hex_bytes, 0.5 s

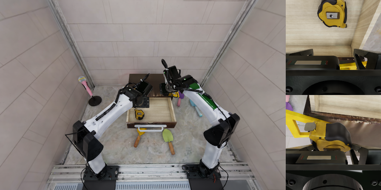R 161 534 506, -8 79 61, -99 1 -14, 68. L -24 574 408, 1 87 50, -100 1 0, 85. Camera 811, 0 77 64, 100 0 0

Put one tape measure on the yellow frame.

7CB7E08AE7FD82A800B2A8727E48D97FD80E807120
